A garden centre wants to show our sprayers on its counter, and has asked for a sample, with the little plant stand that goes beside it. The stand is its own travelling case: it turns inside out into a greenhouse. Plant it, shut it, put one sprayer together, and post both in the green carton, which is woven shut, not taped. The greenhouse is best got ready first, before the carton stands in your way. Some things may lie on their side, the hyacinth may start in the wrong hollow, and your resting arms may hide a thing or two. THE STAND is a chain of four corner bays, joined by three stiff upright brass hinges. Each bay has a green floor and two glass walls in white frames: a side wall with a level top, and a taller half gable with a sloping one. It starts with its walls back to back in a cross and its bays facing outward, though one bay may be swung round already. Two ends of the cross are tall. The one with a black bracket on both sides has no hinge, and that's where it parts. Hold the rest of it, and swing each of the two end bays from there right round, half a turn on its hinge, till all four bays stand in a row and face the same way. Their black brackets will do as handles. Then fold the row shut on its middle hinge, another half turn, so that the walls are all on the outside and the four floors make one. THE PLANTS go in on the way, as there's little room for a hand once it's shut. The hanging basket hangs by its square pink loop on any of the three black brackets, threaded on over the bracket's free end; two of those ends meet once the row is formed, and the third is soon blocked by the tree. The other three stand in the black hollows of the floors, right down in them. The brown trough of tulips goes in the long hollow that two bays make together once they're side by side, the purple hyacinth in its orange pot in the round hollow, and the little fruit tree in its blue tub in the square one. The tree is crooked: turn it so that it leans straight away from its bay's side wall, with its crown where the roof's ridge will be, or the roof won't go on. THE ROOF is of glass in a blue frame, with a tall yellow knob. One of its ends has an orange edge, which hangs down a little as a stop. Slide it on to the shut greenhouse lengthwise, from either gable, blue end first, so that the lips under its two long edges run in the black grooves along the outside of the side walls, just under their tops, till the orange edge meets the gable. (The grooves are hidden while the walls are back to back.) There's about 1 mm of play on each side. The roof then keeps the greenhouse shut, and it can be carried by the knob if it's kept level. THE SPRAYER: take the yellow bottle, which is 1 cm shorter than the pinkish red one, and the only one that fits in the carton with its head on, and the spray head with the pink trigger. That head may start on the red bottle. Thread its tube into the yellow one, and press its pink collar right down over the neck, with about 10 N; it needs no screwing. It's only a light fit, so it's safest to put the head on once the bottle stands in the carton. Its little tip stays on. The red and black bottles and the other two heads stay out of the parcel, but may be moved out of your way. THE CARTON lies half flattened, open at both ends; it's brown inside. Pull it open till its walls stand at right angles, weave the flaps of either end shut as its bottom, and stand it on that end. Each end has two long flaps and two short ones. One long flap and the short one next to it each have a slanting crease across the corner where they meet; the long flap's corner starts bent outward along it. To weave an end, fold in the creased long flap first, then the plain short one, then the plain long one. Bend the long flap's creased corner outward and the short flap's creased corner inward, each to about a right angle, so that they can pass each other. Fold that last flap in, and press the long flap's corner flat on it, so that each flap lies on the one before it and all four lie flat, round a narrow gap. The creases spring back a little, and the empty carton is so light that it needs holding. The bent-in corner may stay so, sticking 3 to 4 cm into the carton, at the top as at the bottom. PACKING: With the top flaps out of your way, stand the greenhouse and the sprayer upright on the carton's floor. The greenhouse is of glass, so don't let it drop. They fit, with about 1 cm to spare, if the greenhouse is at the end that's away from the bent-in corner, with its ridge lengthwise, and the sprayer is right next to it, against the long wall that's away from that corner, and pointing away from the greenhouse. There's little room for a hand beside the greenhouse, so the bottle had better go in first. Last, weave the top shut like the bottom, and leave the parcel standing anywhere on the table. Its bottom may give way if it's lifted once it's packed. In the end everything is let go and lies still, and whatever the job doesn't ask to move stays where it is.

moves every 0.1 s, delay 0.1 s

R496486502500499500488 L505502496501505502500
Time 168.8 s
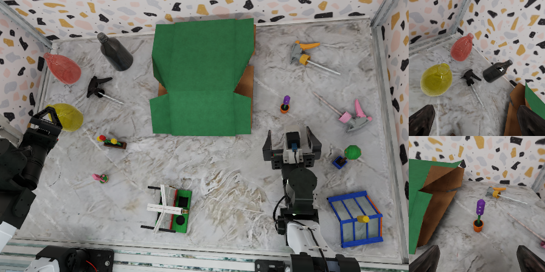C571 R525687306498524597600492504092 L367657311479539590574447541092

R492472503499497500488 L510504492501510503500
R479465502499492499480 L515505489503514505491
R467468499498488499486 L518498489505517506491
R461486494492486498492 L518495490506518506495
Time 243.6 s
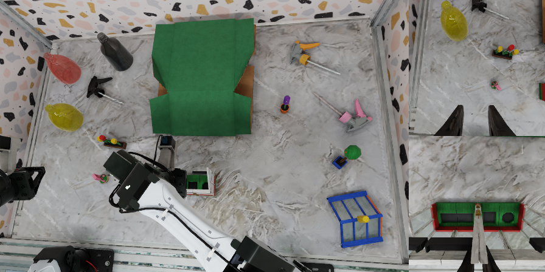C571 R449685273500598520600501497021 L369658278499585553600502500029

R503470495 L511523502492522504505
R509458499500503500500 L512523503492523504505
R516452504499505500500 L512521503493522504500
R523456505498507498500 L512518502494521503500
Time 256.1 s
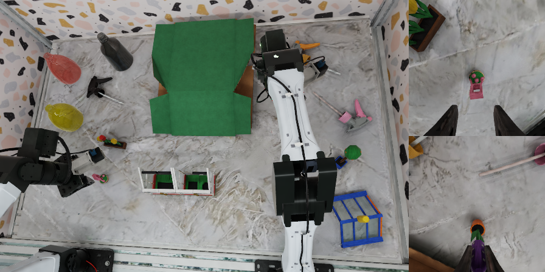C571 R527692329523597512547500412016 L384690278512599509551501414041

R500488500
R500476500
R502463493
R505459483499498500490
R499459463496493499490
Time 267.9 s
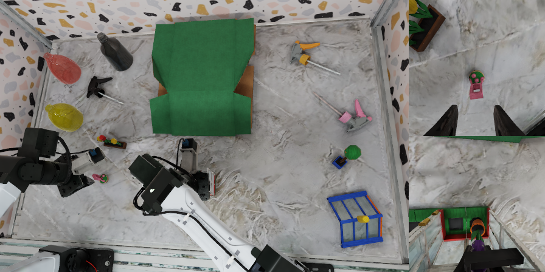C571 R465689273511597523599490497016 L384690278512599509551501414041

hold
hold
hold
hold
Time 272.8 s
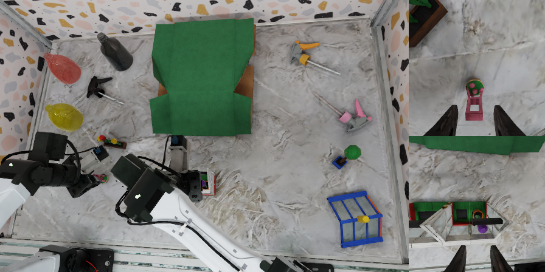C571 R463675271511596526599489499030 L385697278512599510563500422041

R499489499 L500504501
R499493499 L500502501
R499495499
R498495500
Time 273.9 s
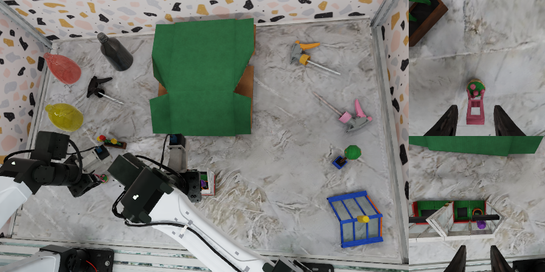C571 R463672271510596526599490499030 L385698278511599509564500423041

hold
hold
hold
L500501500500500500460
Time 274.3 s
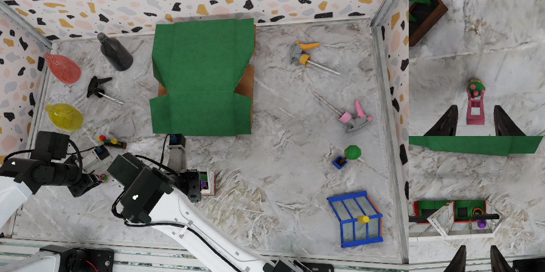C571 R463672271510596525599490499030 L385698278511599509564500423041

L500501500500500500460
L500501500500500500482
L500501499500500500485
L500501499500500500485
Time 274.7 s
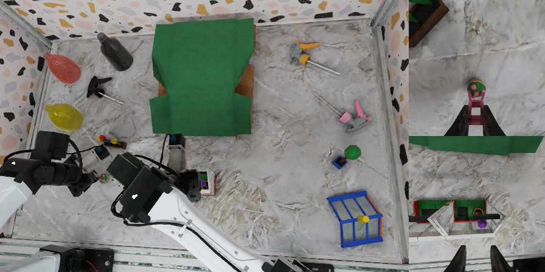C571 R463672271510596525599490499030 L385698278511599510564500423016

L500501499500500500485
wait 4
R514497502502501500500 L500490499
R529494504503501501500 L501479499
R529494502504501501500 L501478500
R536489504506500502500 L506473507501503500490
R537486505508499503500 L511472512501505500490
R545488505508499502500 L516471515501506500490
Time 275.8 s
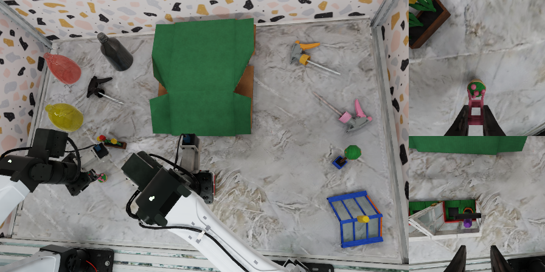C571 R473670270510596526600491495030 L386693280511599510562501422016

R535490506507499501500 L512480511500505500490
R534490506508498501500 L516483511499506500490
R535492506508497500500 L522483514498508500490
R544492506509498500500 L530478522500510500490
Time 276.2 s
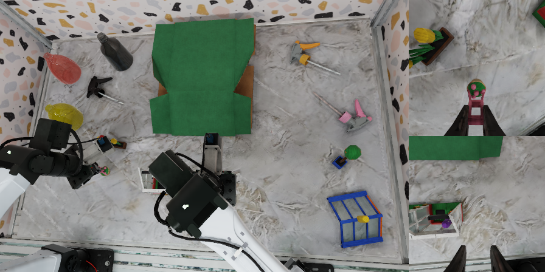C571 R485668270508595530600493493030 L392688284511599508556500417016

R534491505508497500500 L522482517501508500490
R533490506508497500500 L523483514500507500490
R535492506508496500500 L525484512499508500490
R543493506508497500500 L534482516499511500490
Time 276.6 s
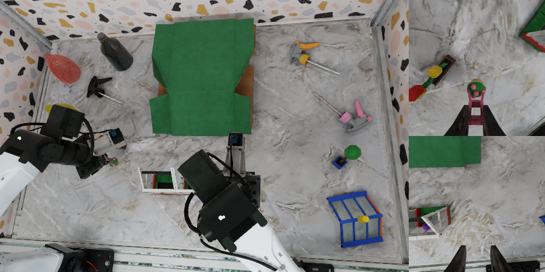C571 R497665271508593536599495491030 L401684289512599507547501412016

R531493503507497500500 L525485512500508500490
R529492504507495501500 L526486509499508500490
R530494505507495501500 L528487507499508500490
R539494505507496501500 L537486510499511500490
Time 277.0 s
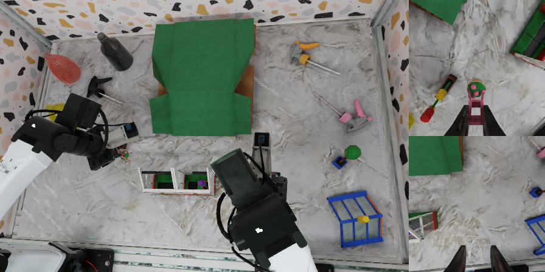C571 R507662271508591540599496489030 L410681293513599507540501408016

R527493503507495501500 L528488507499508500490
R525493504507493501500 L528489505499508500490
R527494505507493501500 L530489502499509500490
R536493506508494502500 L539489504499511500490
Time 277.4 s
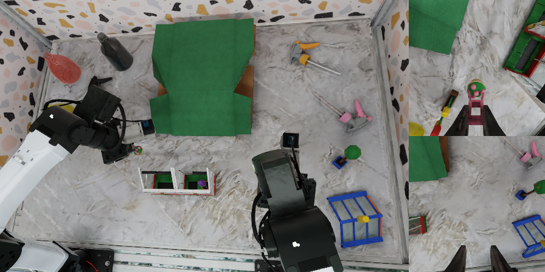C571 R521660271508589544599498486030 L423679296514599506530501405016

R531491506509493501500 L544490501499512500490
R522492506508491501500 L543492499499512500490
R516494507508490501500 L541493496499511501490
R508496507506491500500 L540494493499511501490
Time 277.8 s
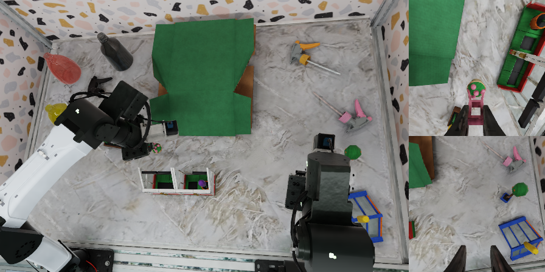C571 R532658271508588547599500485030 L438678296514599504517502401016

R501496507506492500500 L540495491499511501490
R496497506506493500500 L539496489499511501490
R496497506506495500500 L538499486499511501490
R497497506505495499500 L534502484499510501490
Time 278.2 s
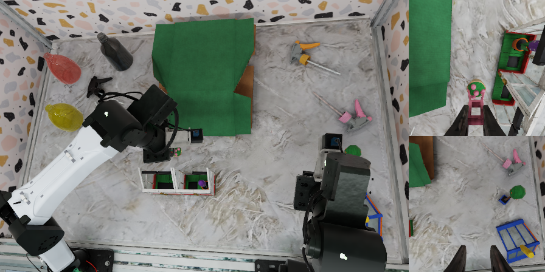C571 R533657271505587549599500488030 L453677292515599503504502400017

R497497505505496499500 L523502486499507501490
R498498505505497499500 L512505485499504501490
R498498505505497500500 L504506486
R499498505505497500500 L500508485
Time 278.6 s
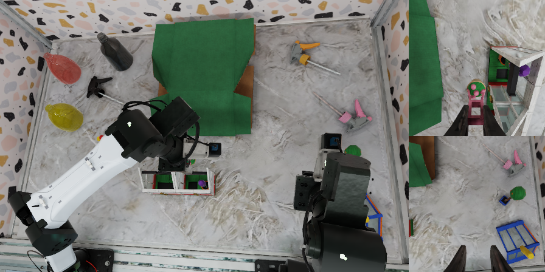C571 R533657271505587549599500489030 L459681286512599499497500400017

R498498505505497500500 L501501488
R498498505505497499500 L504488492504499496490
R498498505505497499500 L503482494504499495490
R498498505505497499500 L504482493503499495490
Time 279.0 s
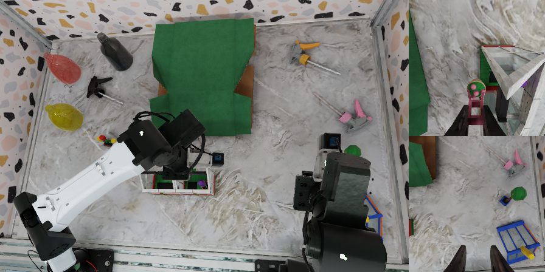C571 R533657271505587549599500489030 L459686283510599498497499400016

R499498505505498499500 L504484490502500496490
R499498505505498499500 L504485488502500497490
R500498505505498499500 L505486487501500497490
R500498505505498499500 L505487487501501497490
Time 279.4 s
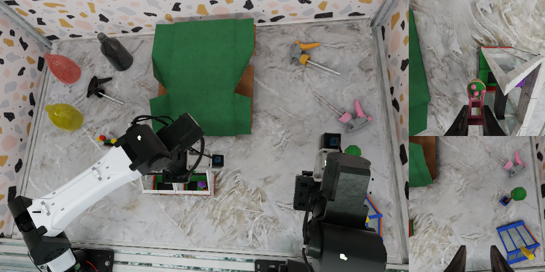C571 R533657271505587549599500489030 L459685281511599500498501400017

R499498504505498499500 L504488490500501497490
R499498504504498499500 L503489492500501497490
R499498504504498499500 L502488494500501497490
R500498504504498499500 L502489494500501497490
